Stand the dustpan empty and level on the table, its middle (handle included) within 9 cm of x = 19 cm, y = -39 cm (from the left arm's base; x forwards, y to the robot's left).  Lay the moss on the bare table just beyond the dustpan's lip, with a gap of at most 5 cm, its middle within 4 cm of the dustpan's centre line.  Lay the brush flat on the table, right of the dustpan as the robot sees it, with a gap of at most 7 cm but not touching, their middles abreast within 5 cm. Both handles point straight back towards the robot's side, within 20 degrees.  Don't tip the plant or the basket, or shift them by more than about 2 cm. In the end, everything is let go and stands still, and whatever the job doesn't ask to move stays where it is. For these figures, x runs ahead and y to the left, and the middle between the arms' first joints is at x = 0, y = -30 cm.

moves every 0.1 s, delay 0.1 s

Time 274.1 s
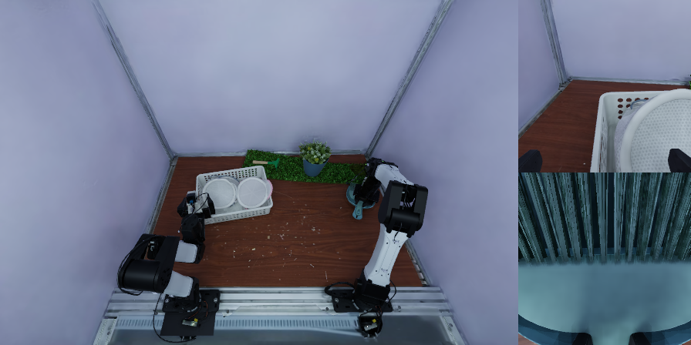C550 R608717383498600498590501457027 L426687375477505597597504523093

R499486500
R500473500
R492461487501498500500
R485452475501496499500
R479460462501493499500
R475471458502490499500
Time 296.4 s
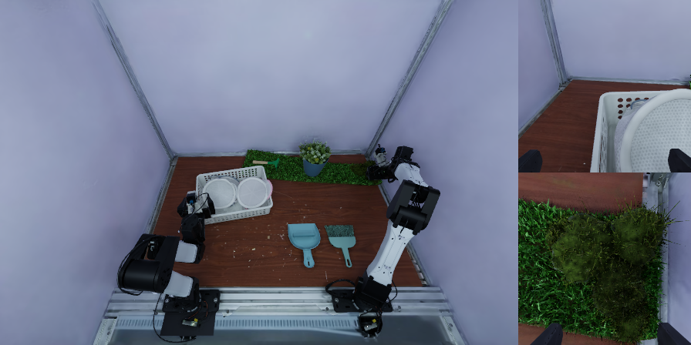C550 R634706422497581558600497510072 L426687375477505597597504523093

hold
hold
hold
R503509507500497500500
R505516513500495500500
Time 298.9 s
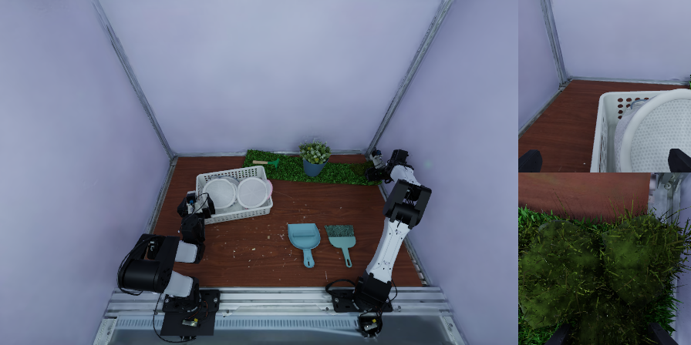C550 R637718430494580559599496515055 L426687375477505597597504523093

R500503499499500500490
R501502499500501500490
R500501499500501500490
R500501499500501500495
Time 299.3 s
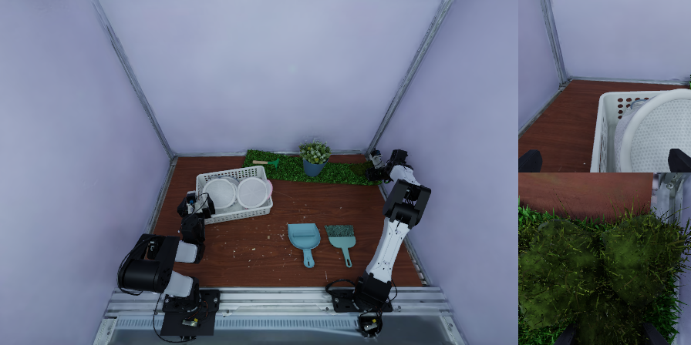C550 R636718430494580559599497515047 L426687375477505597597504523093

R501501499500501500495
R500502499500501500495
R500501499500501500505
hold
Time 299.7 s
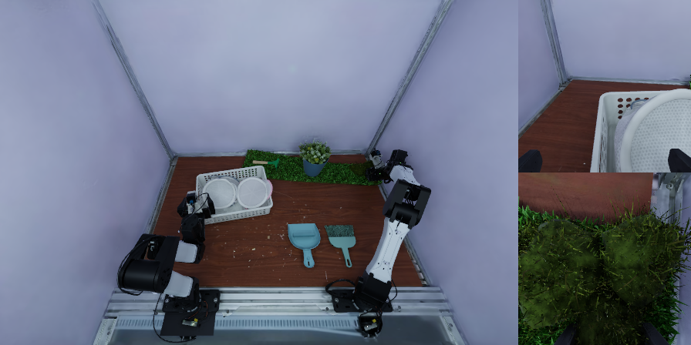C550 R636718430494580560599496515047 L426687375477505597597504523093

hold
hold
R500500498
R500500498
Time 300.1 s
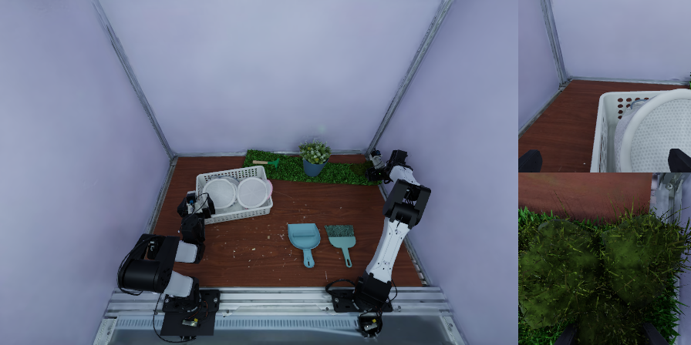C550 R636718430494580560599497514047 L426687375477505597597504523093

R500500498
R500500498
R500500498
R500499498
R499500498
R499500498
R499487498
R499474498
R493460483
R488447469
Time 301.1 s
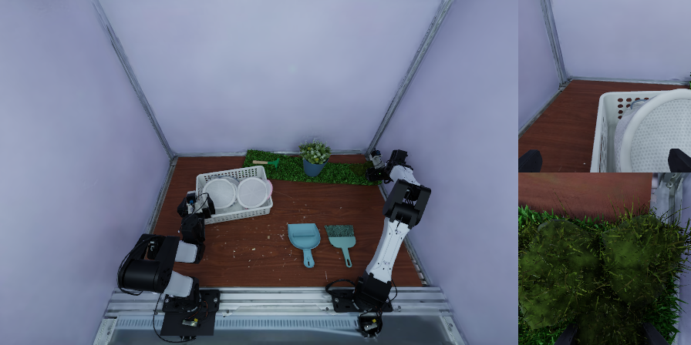C550 R636718429494581558599497514047 L426687375477505597597504523093

R482451462
R481456467506501498500
R481470473507501497500
R488480487508501497500
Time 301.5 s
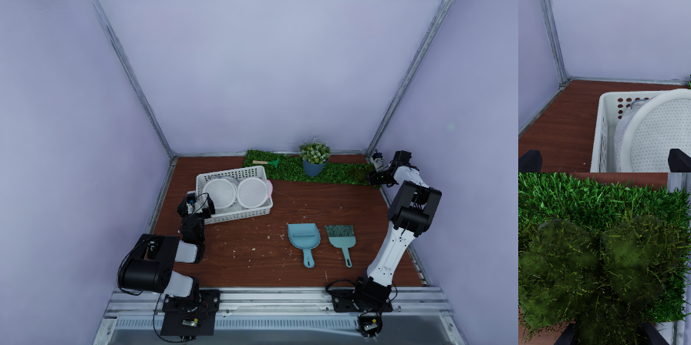C550 R629710413493584553599500513047 L426687375477505597597504523093

R488482491509501497500
R487479490510502497500
R483477483510502497500
R488472493511502496500
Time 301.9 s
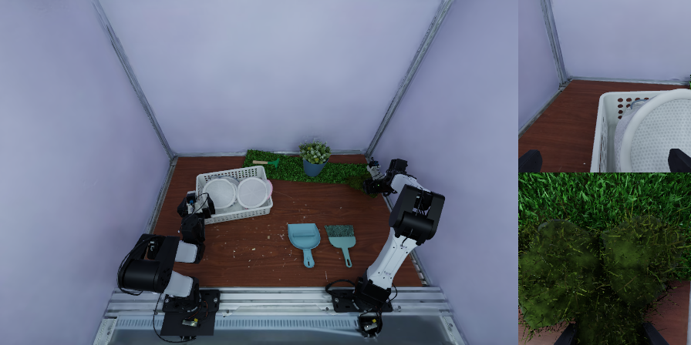C550 R622712402493586551599501512047 L426687375477505597597504523093

R486472497512502496500
R483476497511502496500
R475481489509502497500
R483479496509502498500
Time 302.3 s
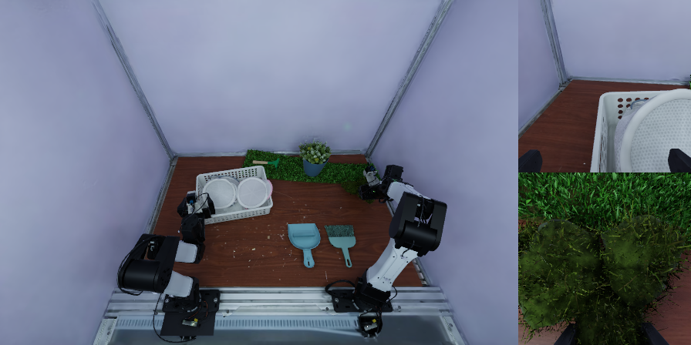C550 R614711394495585552599499511047 L426687375477505597597504523093

R482478500510503498500
R479479502510503498500
R469483496509503498500
R477482502509502498500
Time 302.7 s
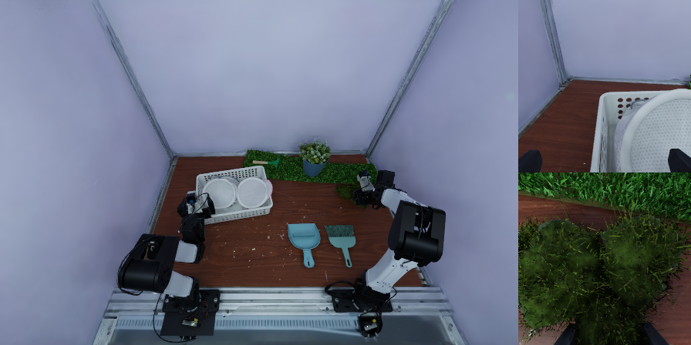C550 R603711387496585552599499511047 L426687375477505597597504523093

R477481505510503498500
R475482508510504498500
R466484504509504499500
R474482508509504500500
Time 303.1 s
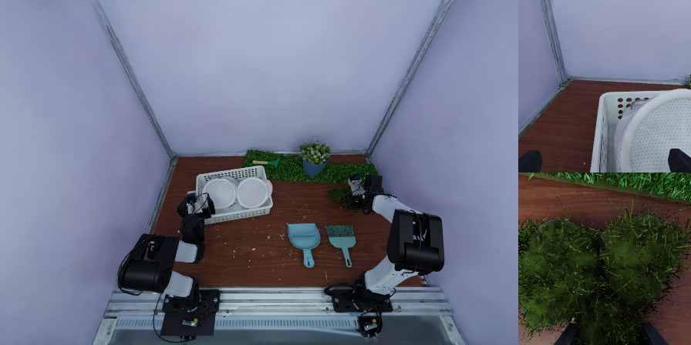C550 R594711383497585552599497510047 L426687375477505597597504523093

R476482510510505500500
R473483512510505500500
R464485510509504500500
R472483512509504500500
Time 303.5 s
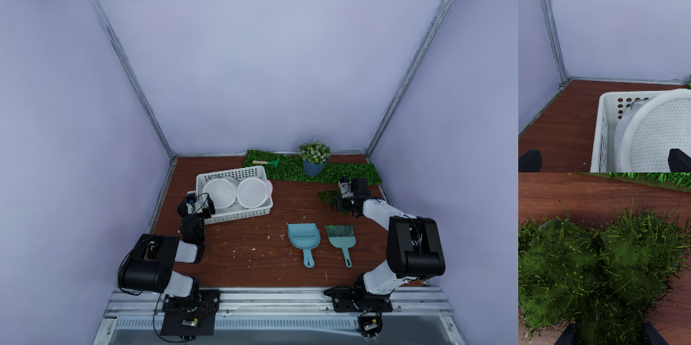C550 R583712381498585553599496510047 L426687375477505597597504523093

R474482514509505500500
R471483514509506501500
R462484513509505501500
R471484514509505502500
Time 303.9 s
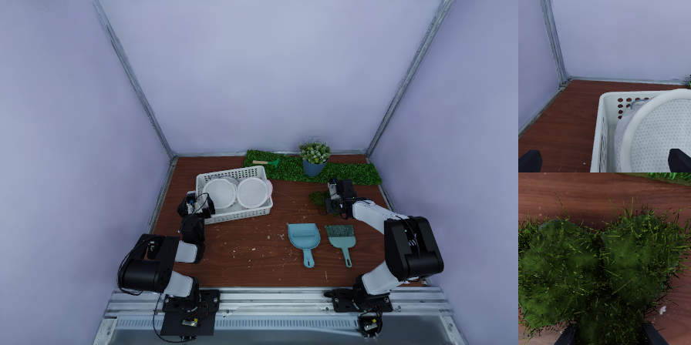C550 R572712380499585553599495510047 L426687375477505597597504523093

R472486515508506502500
R469487515508506502500
R460488516507505501500
R467487517507505502500
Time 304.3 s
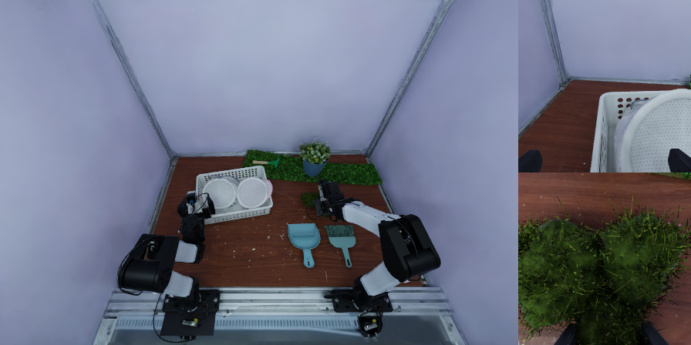C550 R561712378500584554599494509047 L426687375477505597597504523093

R469488517507506502500
R469491515507507502500
R465494514506506502500
R468493513506505502500
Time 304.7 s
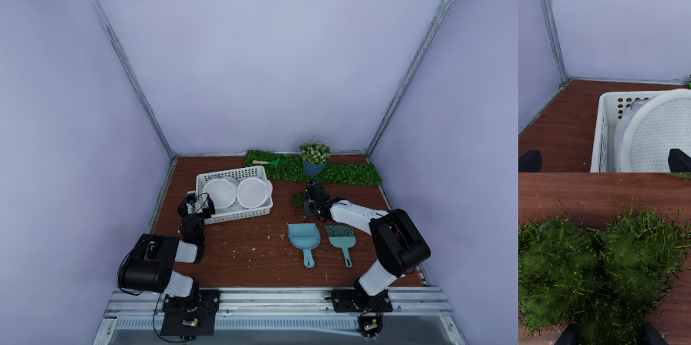C550 R548714378501583555600494508047 L426687375477505597597504523093

R481498515506505502500
R490501515506505502500
R493504516506504503500
R492503516506503503500
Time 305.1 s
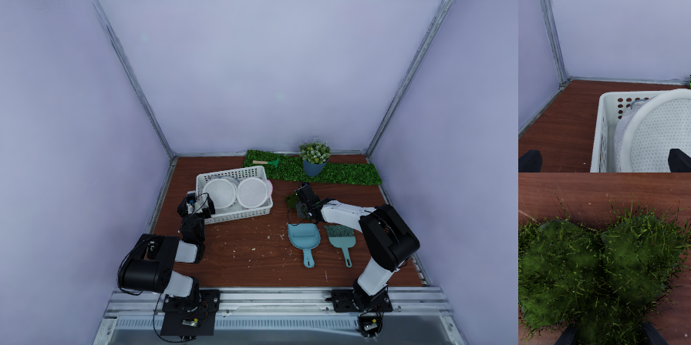C550 R544716378503583555600493505046 L426687375477505597597504523093

R491502515506502503500
R492502514506502503500
R492502513506501502500
R494502512506501502500
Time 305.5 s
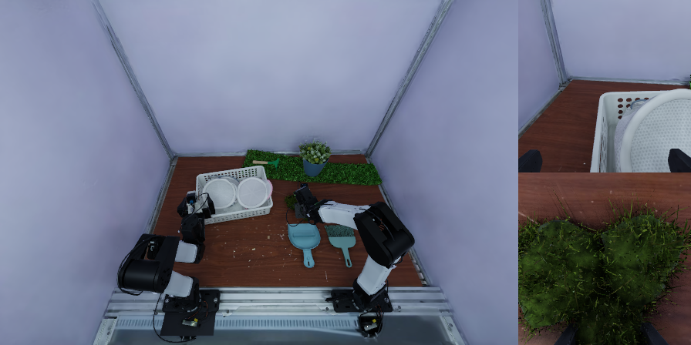C550 R543719378503583556600494504046 L426687375477505597597504523093

R494503512505501502500
R495503511504501502500
R496501511504501502500
R496501509503501501500
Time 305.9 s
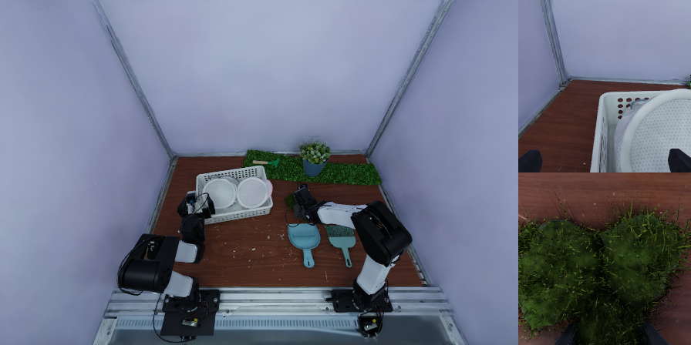C550 R542720379502582557600495504046 L426687375477505597597504523093

R497500508503501501526
R497500508503501501526
R497499508503501501516
R497498508
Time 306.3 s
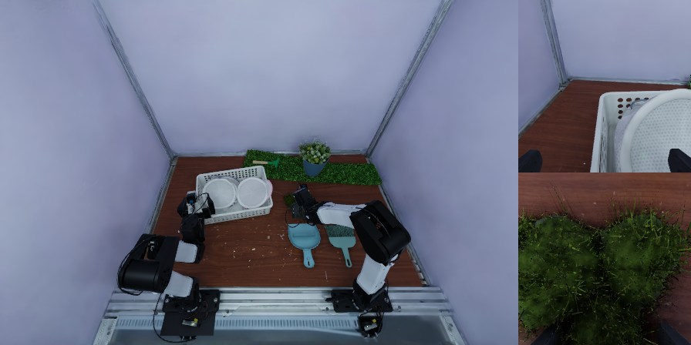C550 R542721380502581558600495503071 L426687375477505597597504523093

R497498506
R498498504
R499498503
R499498502
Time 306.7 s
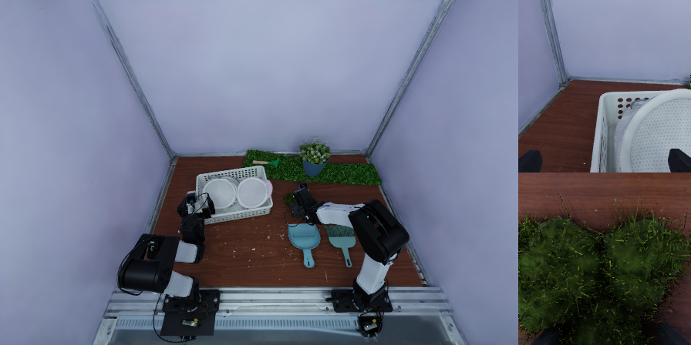C550 R542721381502581559600496503071 L426687375477505597597504523093

R499498502
R499498502
R499498501
R499498501
R500498501
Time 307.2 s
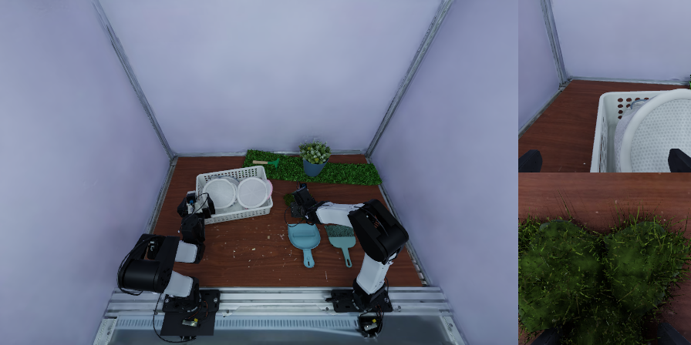C550 R542721381502580560600496503071 L426687375477505597597504523093

R500498501
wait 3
R501479493
R501459486
R504447481495500500500
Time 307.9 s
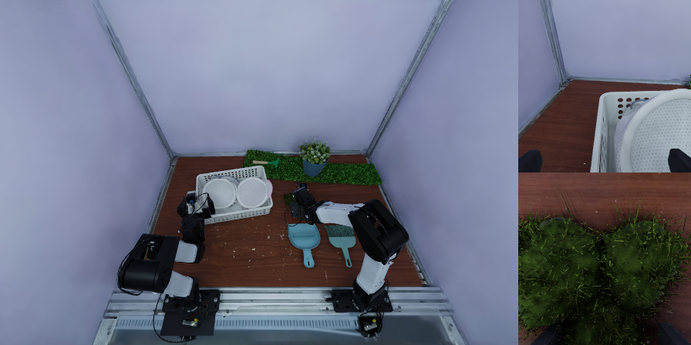C550 R542720380502581558600495503071 L426687375477505597597504523093

R506444479491500501500
R512457474483500500500
R517473465475500499500
R521481459470500499500
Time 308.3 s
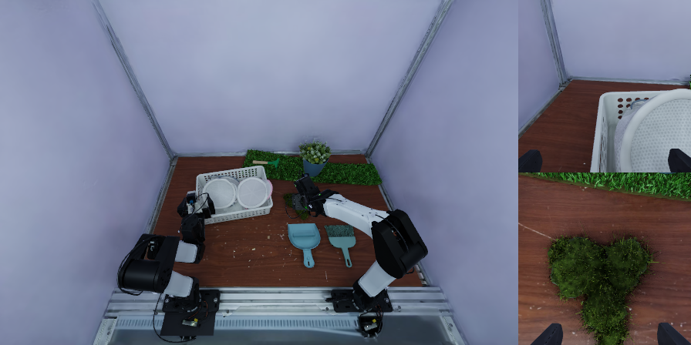C550 R541701378501583555600496504071 L426687375477505597597504523093

R521479457469500499500
R515487463476499500500
R509498470483498500500
R506509475487498499500
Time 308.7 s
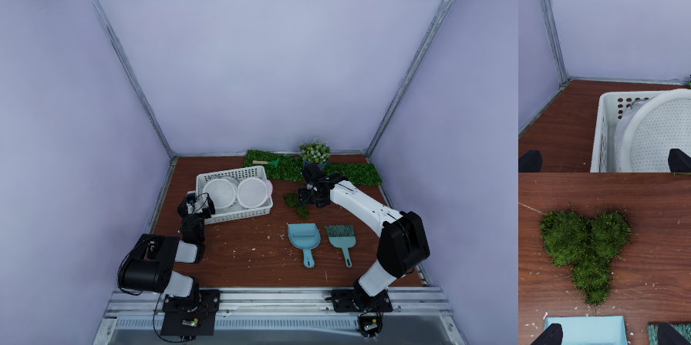C550 R547692371502593536600496503071 L426687375477505597597504523093

R503507483491498500500
R501505489494498500500
R500504492496498501500
R500503495
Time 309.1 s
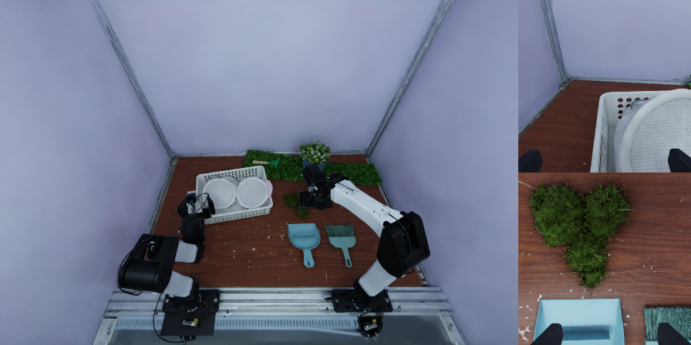C550 R547693368503595530600496503071 L426687375477505597597504523093

R500502497
R501502498
R502502498
R502501499
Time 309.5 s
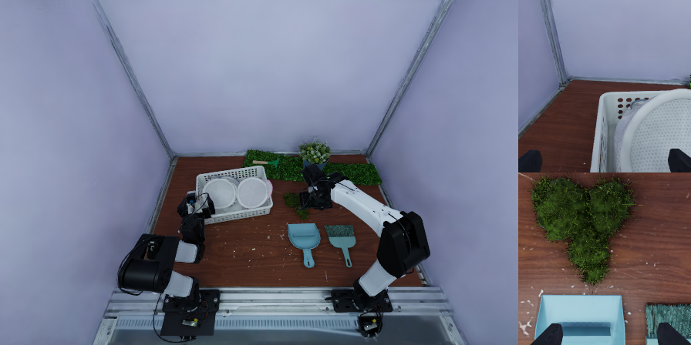C550 R547694367502596529600497505071 L426687375477505597597504523093

hold
hold
hold
hold
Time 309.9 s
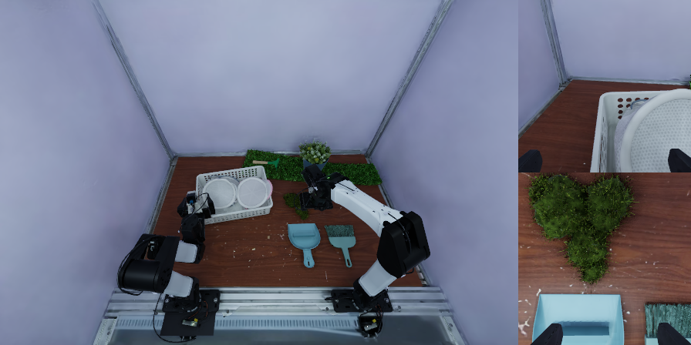C550 R548694367502596528600497505071 L426687375477505597597504523093

hold
hold
hold
hold
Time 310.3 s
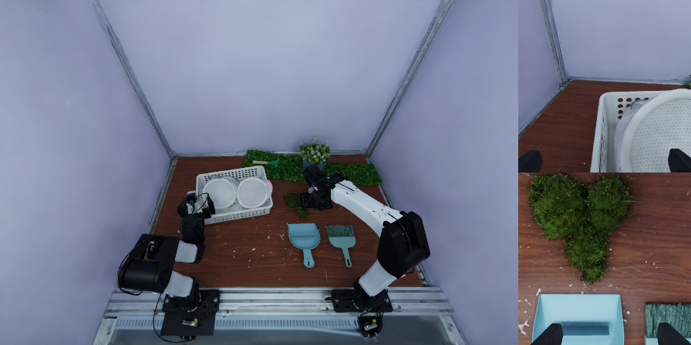C550 R548694367502596528600497505071 L426687375477505597597504523093

hold
hold
hold
hold
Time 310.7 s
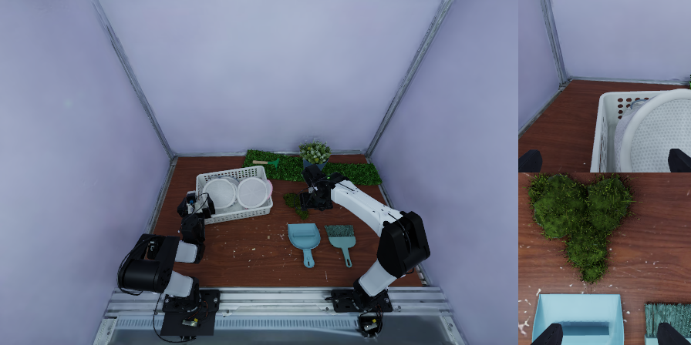C550 R548694367502596528600497505071 L426687375477505597597504523093

hold
hold
hold
hold
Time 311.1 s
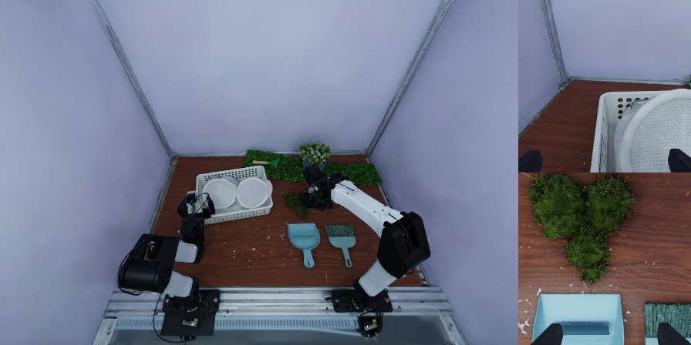C550 R548694367502596528600497505071 L426687375477505597597504523093

done
